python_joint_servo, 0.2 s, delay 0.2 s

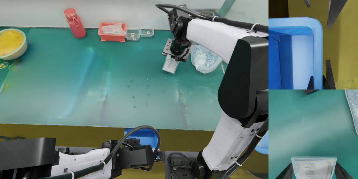R joints 12 119 91 -45 12 32, 458 -170 67, 32 -14 -94, -37 -93 1, 62. L joints -82 95 20 6 -6 11, 57 -15 -55, 17 -35 -92, -98 -1 -17, 10. Camera 53 -2 568, 41 2 -91, 4 -100 -1
right.servo_j([0.203, 2.072, 1.581, -0.789, 0.214, 0.552])
right.gripper.move(0.062)
left.servo_j([-1.425, 1.658, 0.343, 0.110, -0.105, 0.195])
left.gripper.move(0.010)

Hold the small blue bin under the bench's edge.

right.servo_j([0.204, 2.073, 1.581, -0.786, 0.221, 0.553])
right.gripper.move(0.056)
left.servo_j([-1.374, 1.695, 0.379, 0.101, -0.100, 0.265])
left.gripper.move(0.004)
